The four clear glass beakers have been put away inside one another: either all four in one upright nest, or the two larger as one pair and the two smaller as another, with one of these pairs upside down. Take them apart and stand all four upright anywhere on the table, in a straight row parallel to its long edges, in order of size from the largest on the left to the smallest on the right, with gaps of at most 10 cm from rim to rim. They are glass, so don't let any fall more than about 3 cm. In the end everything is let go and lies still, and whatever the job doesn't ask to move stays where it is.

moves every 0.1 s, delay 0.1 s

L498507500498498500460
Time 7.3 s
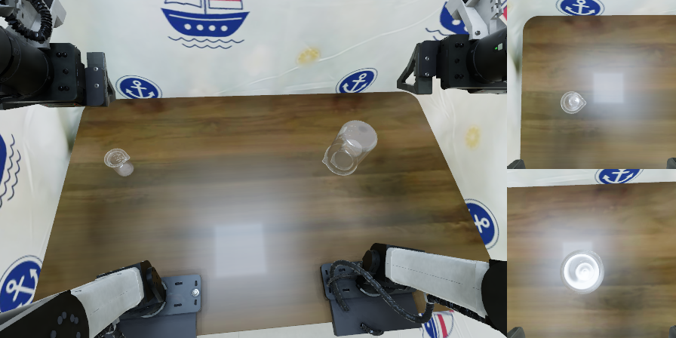C564 R574580328496588548600502506094 L438583320497589545600500506094

L495514500496496499460
L491528500493491498460
L487538501490488498469
L486534501491488499479
L483535502491486499494
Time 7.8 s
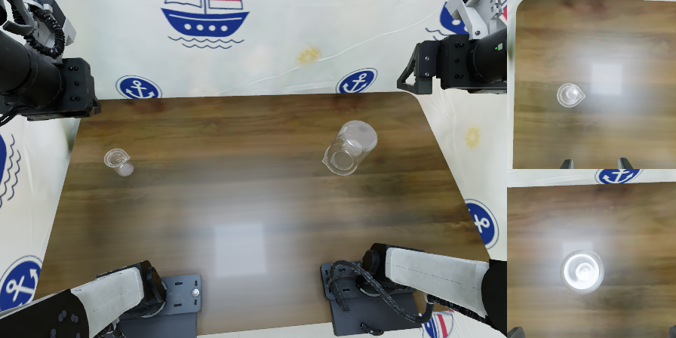C564 R574580328496588548600502506094 L437591320498593537599499510027

L482536502491484499500
L483533501492485499500
L482536501491484499500
L481538500490484500500
L483535499491485500500
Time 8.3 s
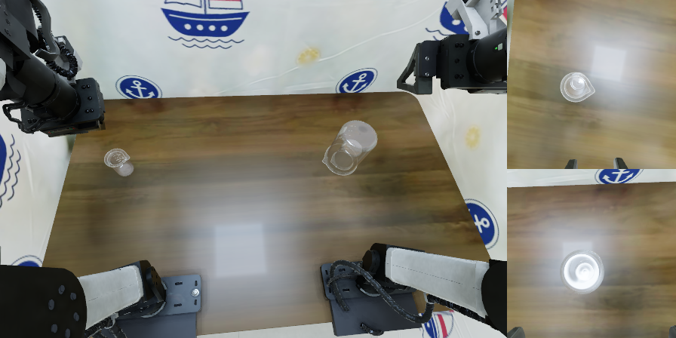C564 R574580328496588548600502506094 L433605321495597525597498525024

L483538499490485500500
L482538498489484500500
L483534498490485500500
L484533497490486500500
L486529496491487500500
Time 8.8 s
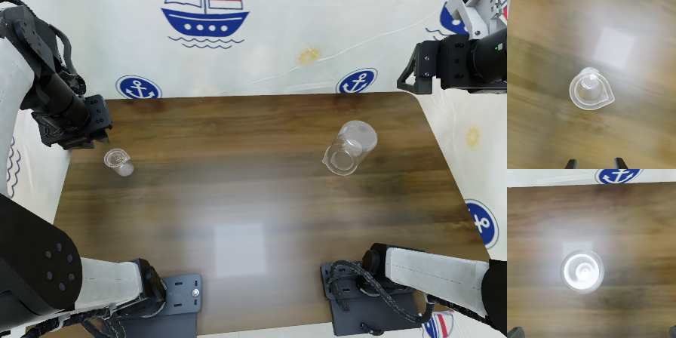C564 R574580328496588548600502506094 L428619322494599512592501539024

L487526495492488500500
L489524494492489500500
L490520493493491500500
L493514493494493501500
L493512492494494500500
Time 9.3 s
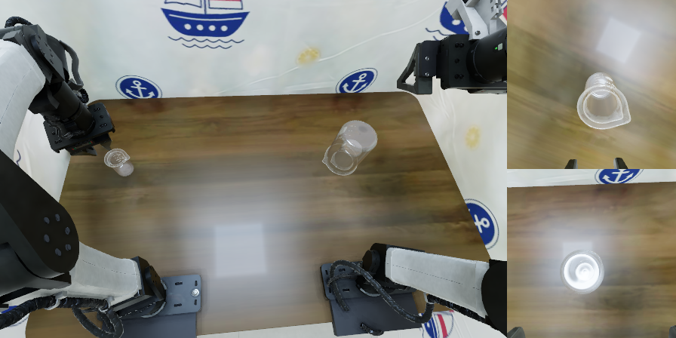C564 R574580328496588548600502506094 L425627322494600505588502548024

L494512491494494500500
L494514491493494500500
L494515491493494500500
L494515491493494500500
L495513490493494500500
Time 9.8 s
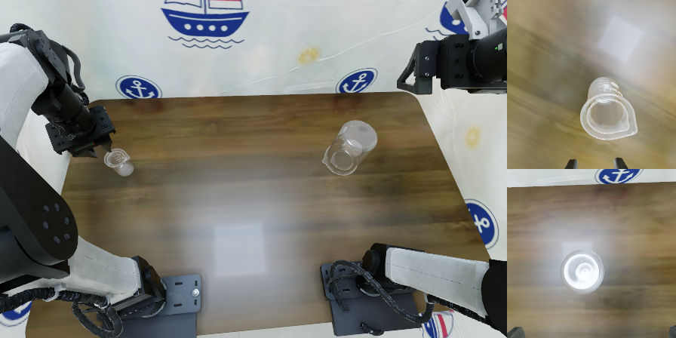C564 R574580328496588548600502506094 L424631323495600503586503551024

L495510490494495500500
L496507490494496500500
L497506490495497500500
L497506490494497500500
L497505490495497500500
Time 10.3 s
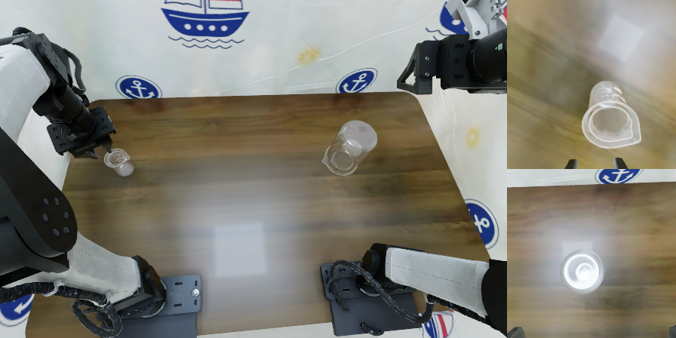C564 R574580328496588548600502506094 L423632323494600502585504553024

L498505490495497500500
L500503491496498500500
L501501493497499500500
L502501494
L502500495
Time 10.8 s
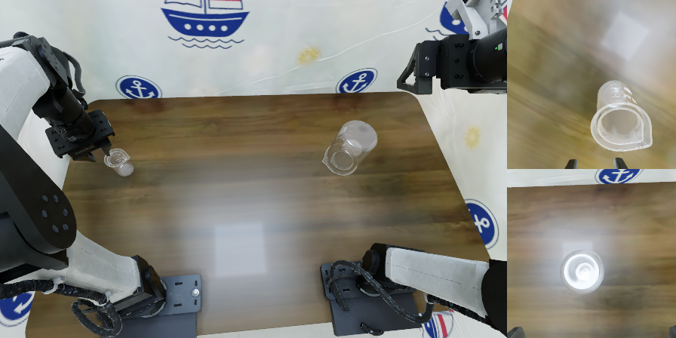C564 R574580328496588548600502506094 L422633322493600499583506555024

L502500497
L502500498
L501499500
hold
hold
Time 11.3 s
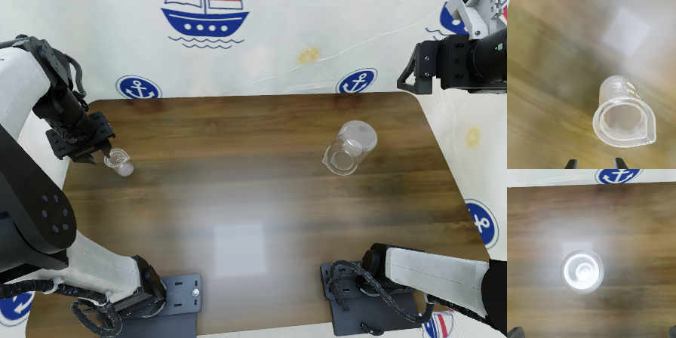C564 R574580328496588548600502506094 L422634320494600497583507555024

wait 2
L500505502
L499510504
L498517505
L497520508
L496519510
L495513511504501501500
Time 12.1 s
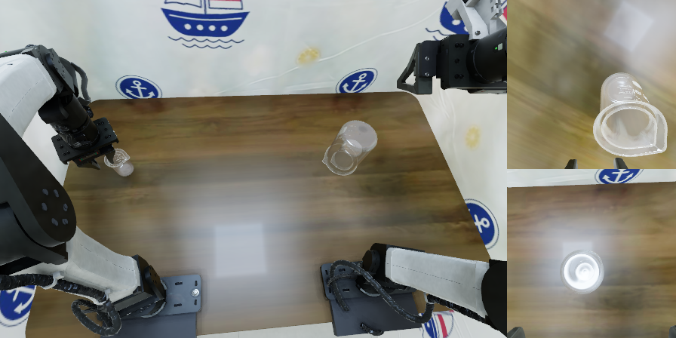C564 R574580328496588548600502506094 L422638319495600494583507555024

L495510511504501502500
L496510511504501502500
L496511509504501501500
L496512508503501501500
L497513508503501501500
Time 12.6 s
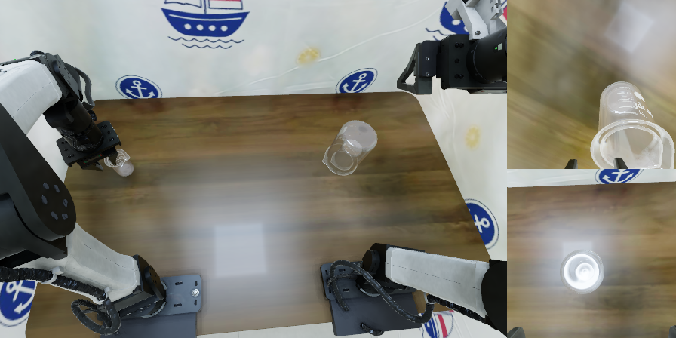C564 R574580328496588548600502506094 L422641320495600494583507555024

L497516507503501501500
L497516507503501501500
L497515507503501501500
L497515507
L497515507
L497515507
L497515507
L497515507
L497515507
L497515507
L497515507
L497515507
L497515507
L497515507
L497510507505501502500
L497504507506501503500
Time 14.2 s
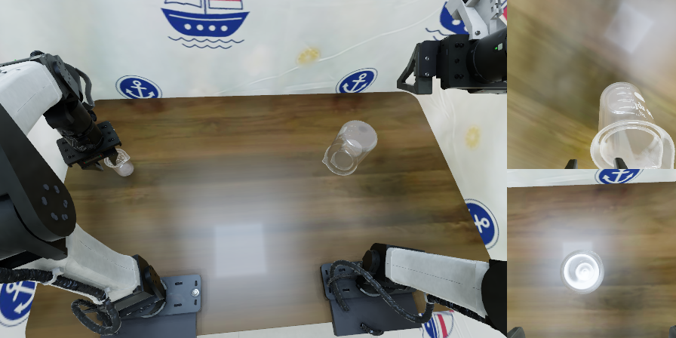C564 R574580328496588548600502506094 L422641320495600495583507555024

L497499508508501503500
L497494508509501504500
L497494509508501503500
L496495510507501503500
L496495511507501503500
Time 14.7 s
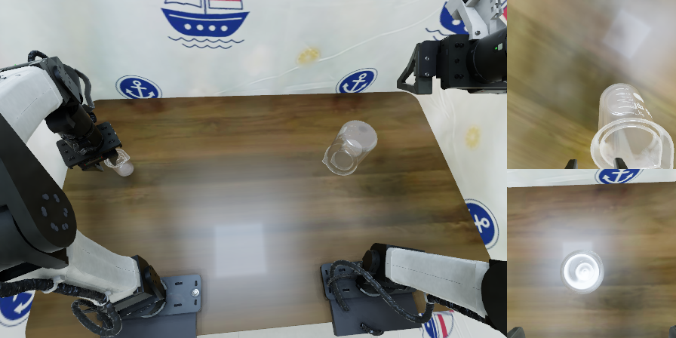C564 R574580328496588548600502506094 L422641320494600498583506555024

L496495511507501503500
L496495510506501503500
L496495510506501502500
L496495509506501502500
L496495509506501502500
L497496507505501502500
L499496504503501501500
L500497501
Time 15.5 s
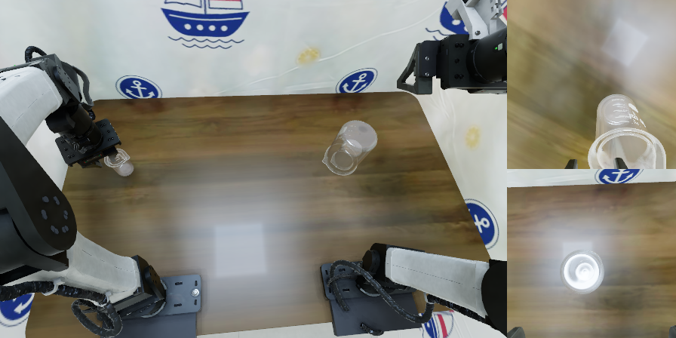C564 R574580328496588548600502506094 L421640322491600503583505555024

hold
hold
hold
hold
L501502499499500499500
L500505500498500499500
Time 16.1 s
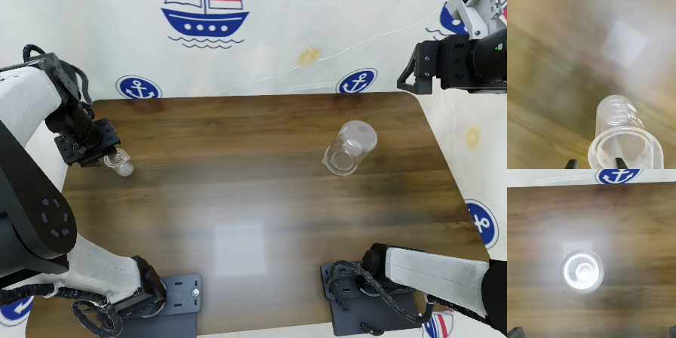C564 R574580328496588548600502506094 L421640323491600504583505555024

L500508500497500498500
L500511500496500498500
L500514500495500498500
L500515501494500497500
L500516501494500497500
L499515502494500497500
L499511502496500498500
L499508503497500499500
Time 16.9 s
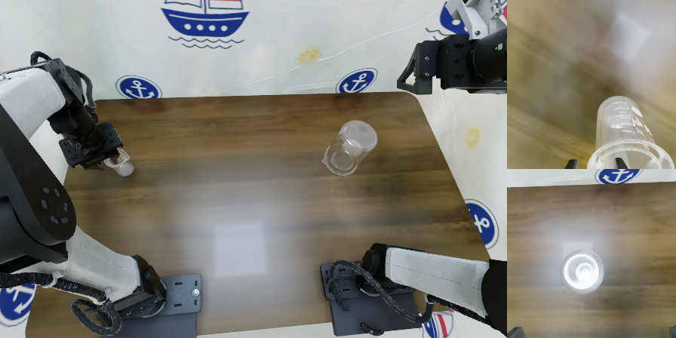C564 R574580328496588548600502506094 L421644322493600499584506554024

L499505504
L498505504
L498505504
L499505504
L498503504
L499501503
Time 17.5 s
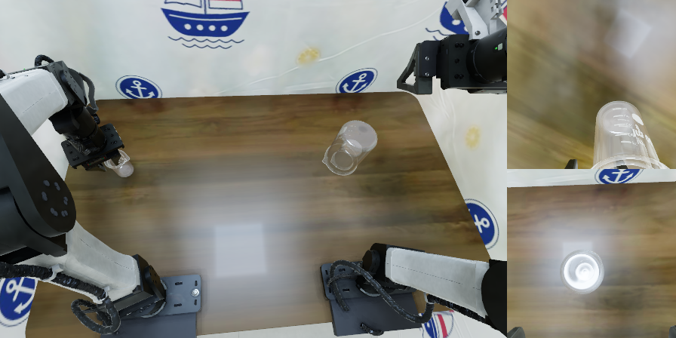C564 R574580328496588548600502506094 L421645322494600497584507554024

L499499502
hold
hold
hold
hold
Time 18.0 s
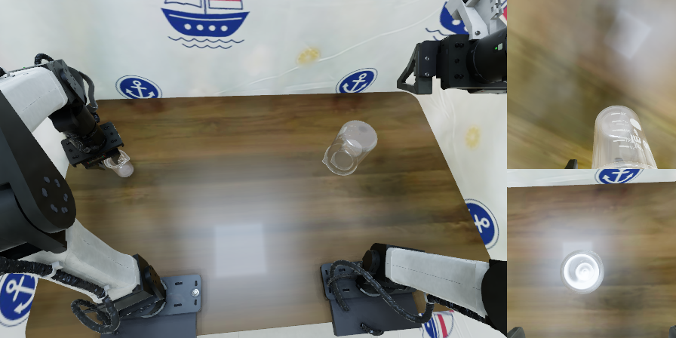C564 R574580328496588548600502506094 L421645323494600498584506554024

hold
L500500499500499500476
L500500500500499500476
L500501499500500500486
L501503497499500499487
L501502497499500499488
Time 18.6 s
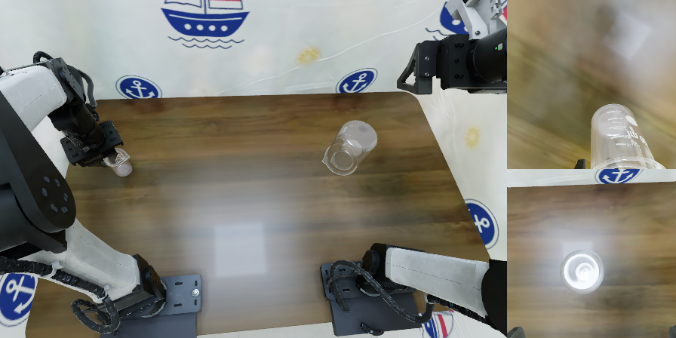C564 R574580328496588548600502506094 L421645323494600499584506554013

L501502497
L501491497
L501480497
L501472497
L502468496
L502474495
L502481495
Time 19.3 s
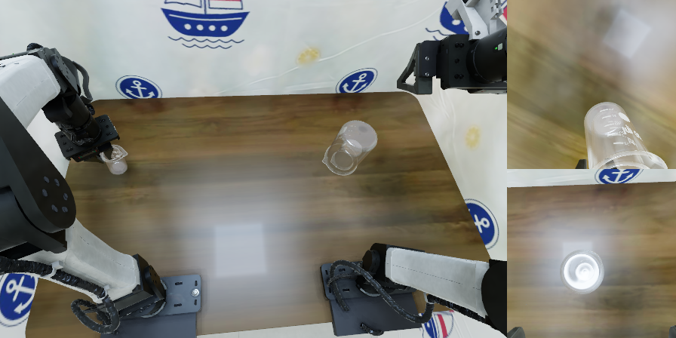C564 R574580328496588548600502506094 L421640324494600497584506554012

L502486494
L502486496
L501486498
L500486499
L500487500
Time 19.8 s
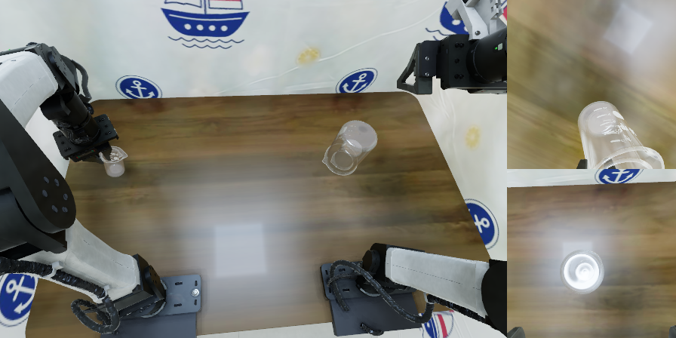C564 R574580328496588548600502506094 L421639322495600495584507554011

L500490501
L500495500
hold
hold
hold
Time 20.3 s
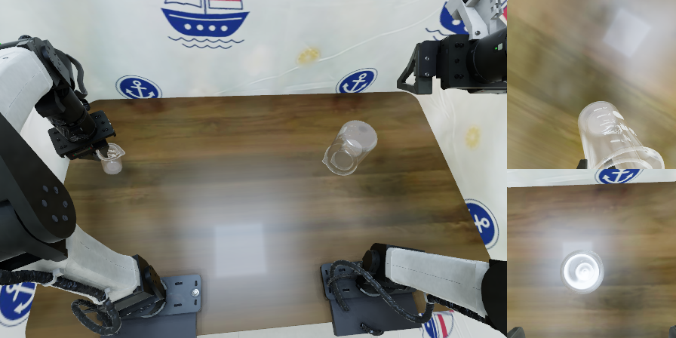C564 R574580328496588548600502506094 L421635322494600497584506554011

hold
R496499508503498502500 L511498499502499497490
R492498516505495503500 L523495497505499494490
R486497525509492505500 L536491494508499490490
R482497531511489507500 L548491490509498486490
R478496535513487508500 L555494490509498484490
R481495529511488506500 L546499493505499486490
R479494528512488506500 L545500493505498485490
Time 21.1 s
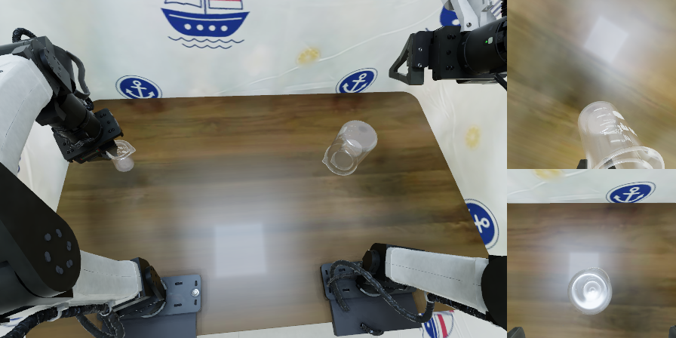C564 R572580335488583554599506512094 L431629320502600509583493555011

R478494527513487506500 L547499493506498484490
R475494529514485507500 L554498490507498483490
R479493524512487506500 L544497494507498486490
R478492524513487506495 L544496496507498485490
R477493523514486506495 L545497497508497484490
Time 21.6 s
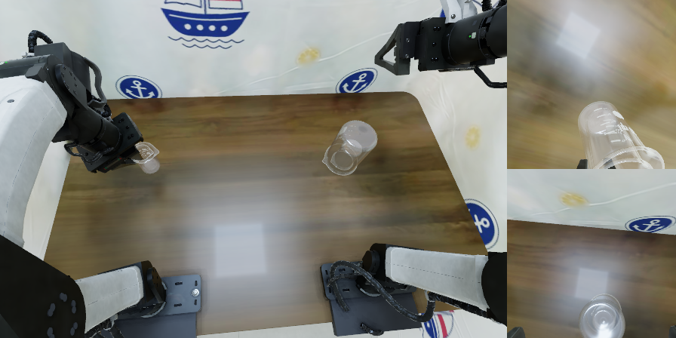C564 R567580343477576561597510523093 L446625316515597518581477554011

R475495523515485506500 L552496495509498483490
R478493519513487505500 L542497499508498485490
R478490517515486505500 L542495502509497485490
R476489516516485505500 L544495503509497484490
R474491516517484505500 L551493500510498483490
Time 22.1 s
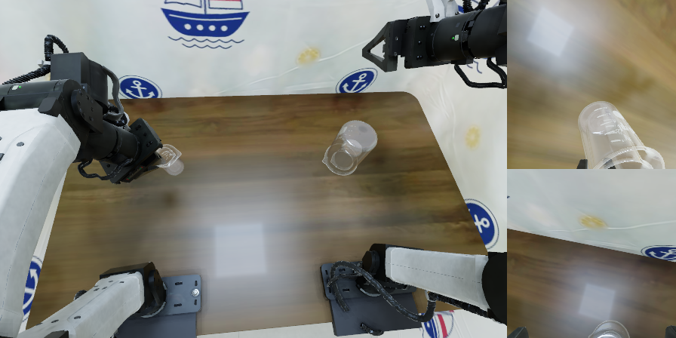C564 R561581350466568565593513535089 L460621313528592526576462552010

R477488512515486504500 L541493502509498485490
R477485510516486504500 L540492504509497484490
R477485508517486504500 L543493504510497484490
R475488506518484505500 L550491502511498482490
R478486504516486504500 L541490504510498485490
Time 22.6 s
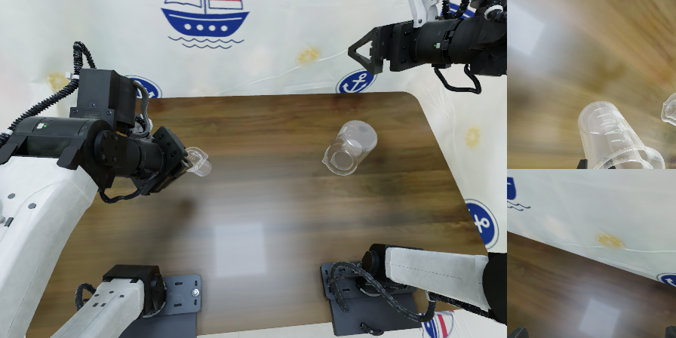C564 R556584354455559567587513547089 L475618309540585535570447548010

R477481501518486504495 L540488507510496484490
R476480500520485504495 L543488507510496483490
R474484497520484504500 L549487504511497482490
R478483497518486503500 L537487508511495486490
R477482495519485503500 L536485511512493486490
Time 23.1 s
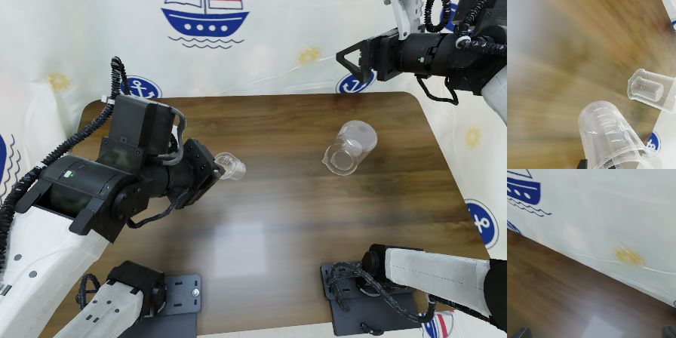C564 R550587355445549567581512558085 L491614304554573541561432542010

R475482493521483503500 L539484511512493485490
R475485491521483504500 L541484509513494485490
R472488486523480504500 L532484512511493486490
R470489482526478504500 L522485515510492488490
R468491475528476504500 L513487516509493490490
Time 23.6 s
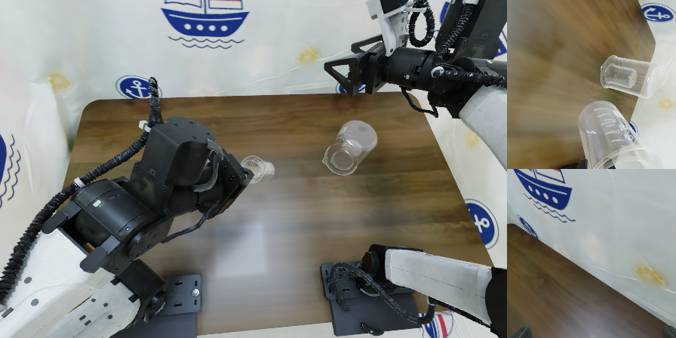C564 R544590353433538564571506570085 L503611302561564547552423537010

R468490471530475504500 L510490513507495493490
R470491466531475504495 L508492511506497494490
R471492463532475504495 L508493509506498495490
R473494459531475503500 L509493509506499495490
R475495457531476503500 L509493508506499495490
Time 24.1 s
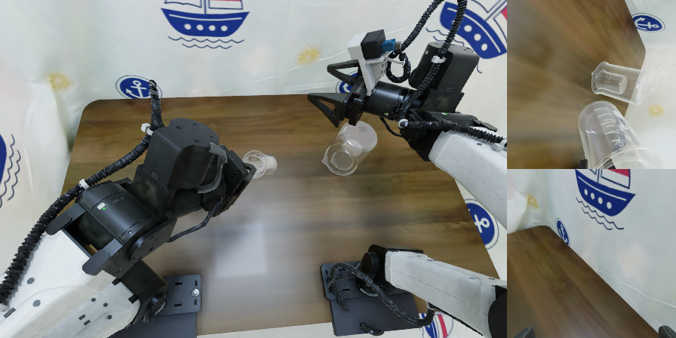C564 R535597343418521553552493585080 L504610304560561551548421538010

R481490466526481502500 L508493508506499495490
R483493464525481501500 L507493507505499496490
R484496461525481501500 L505492506504499496490
R486501461522483501500 L504492505503500497490
R487504458522483501500 L502496503
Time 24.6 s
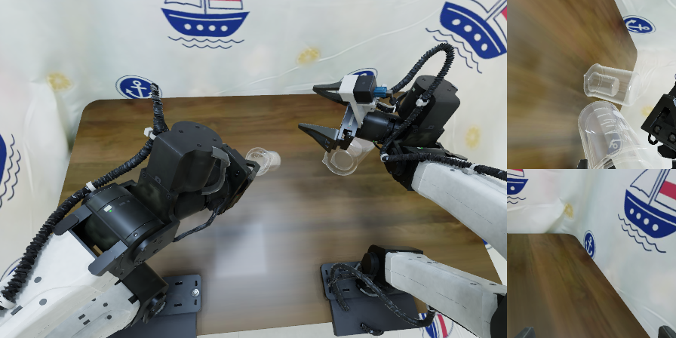C564 R529602331408509539536476590080 L506609305562557554545418535010

R488504457523482501500 L501499501
R488505457522483500500
R487507456522482500494
R487510456522483500494 L500502500
R489511460519484500500 L500502500
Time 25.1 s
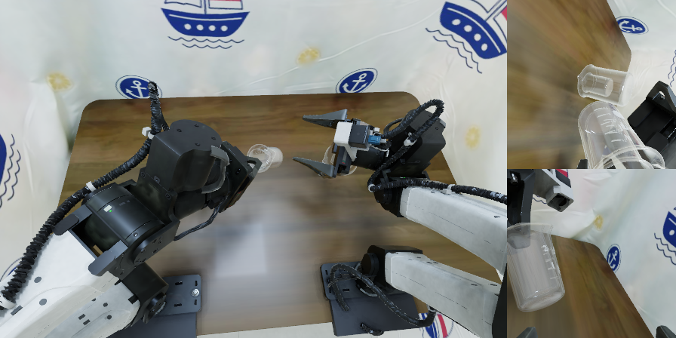C564 R525608318403503524521460589076 L506607306563555555543416534010

R480507470516488500493 L500502499
R473501480514491500493
R476499488510494501500
R481499498507499501494
R483499503504502501494
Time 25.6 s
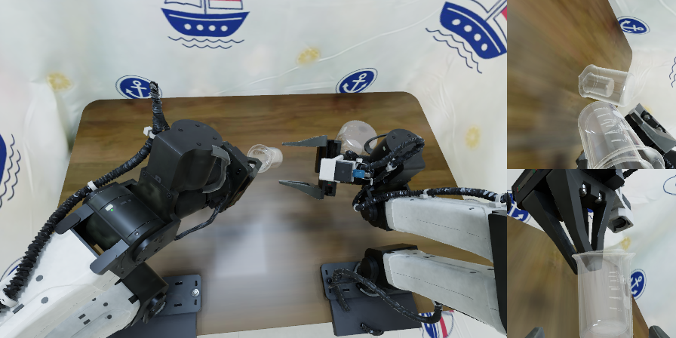C564 R517611307400500508507448585067 L506608306563555555544417534010

R482498503503502501500
R485498505503503501500
R489497506502503500500
R490496506502502500500
R490495505
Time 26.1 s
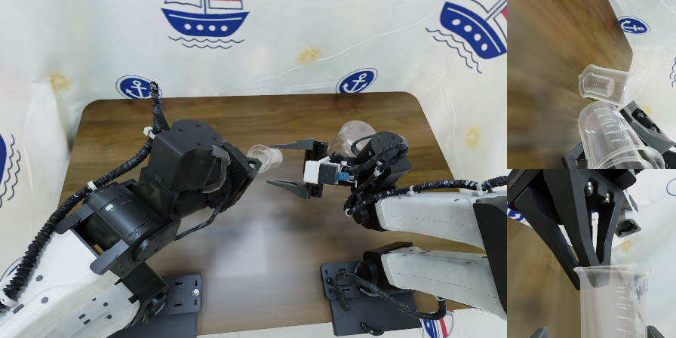C564 R511612307400500509507447584062 L506608306562556555544417534010

R489495506
R490497506
R492498506
R494498506
R496497506
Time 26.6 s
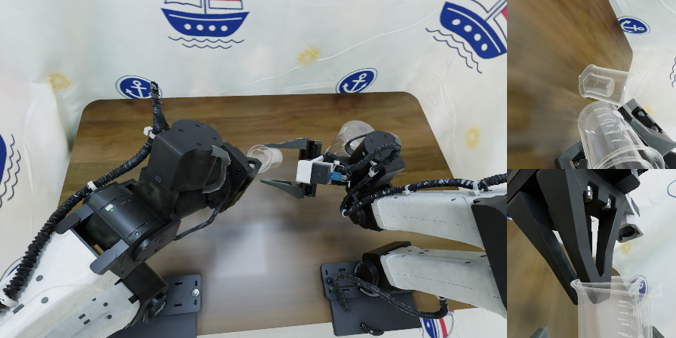C564 R508612307400500509508446584062 L506608306562556555544417534010

R496497506
R496498505
R496498504
R497499503
R498500502
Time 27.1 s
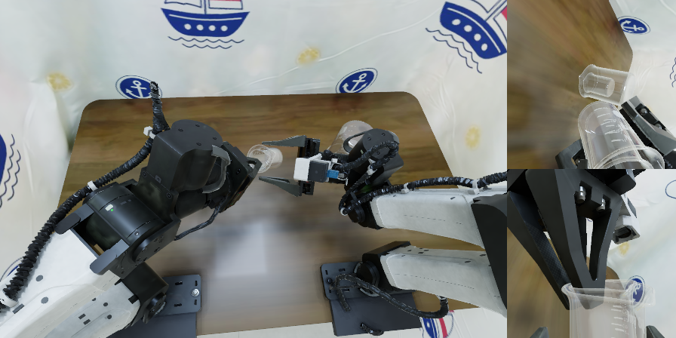C564 R508611308400499509508445583062 L506608306562556555544417534010

R499500501500500500460
R499500500500500500460
R499500499500500501460
R499500498500499500460
R499500498500499500460
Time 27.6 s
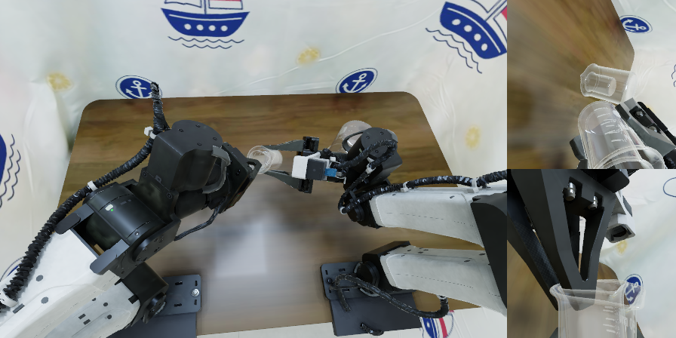C564 R507611309401500511509445583040 L506608305562556554544417535010

R500500498500499500460 L501498501
L501498501
L501498501
L500498501
L500498501
L501498501
L501498501
L500498501
L500498501
L500498501
L500498501
L501498501
L500498501501500500514
L500498501501500500512
L498495499501500500510
L495494497
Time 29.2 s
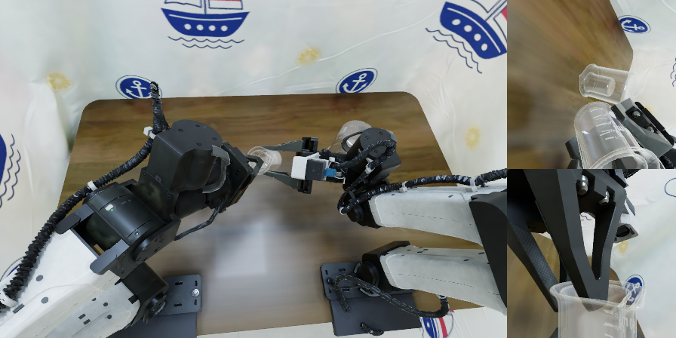C564 R507611309401500510509445583040 L506608306563556555544417534022

L492490493498500503518
L488489491496500505518
L487490490491501511510
L486497489486501516500
L487501488483501520500
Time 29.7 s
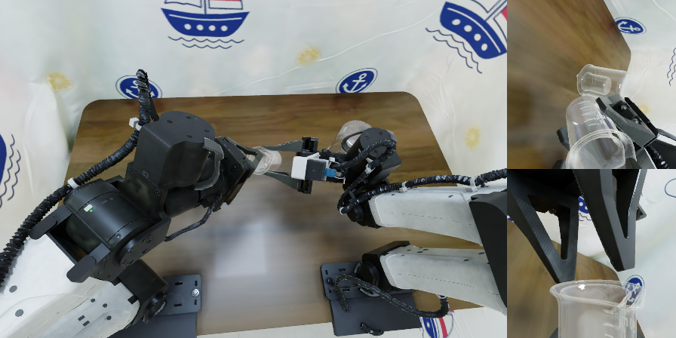C564 R507611309400500510509445583040 L504602305561557555546418534040

L486509487480501523500
L485519486482501520500
L482520484482500521500
L480517483482500523500
L483510486486500519500
